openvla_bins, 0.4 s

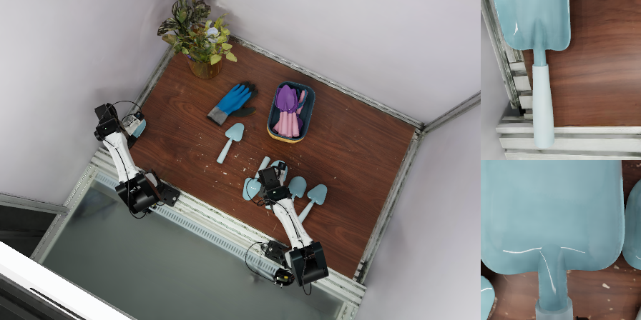R 131 119 1415, 9 -1 100, 95 31 -8, 21. L -452 -79 1405, -13 9 99, 78 62 5, 52. Camera 1482, 0 -23 -97

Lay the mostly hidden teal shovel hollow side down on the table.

128 128 128 128 128 128 40 119 126 131 133 121 132 143
